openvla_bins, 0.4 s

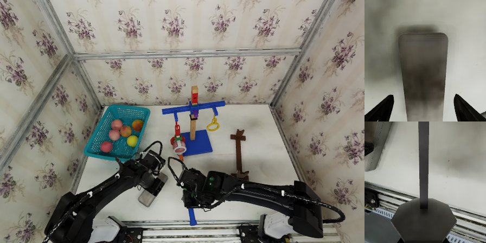R 31 337 768, -29 60 75, 95 10 29, 20. L -139 298 872, 10 51 85, 85 40 -34, 79. Camera 923, -1 -63 -78

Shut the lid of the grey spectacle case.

128 128 128 128 128 128 23 124 146 139 121 123 131 216
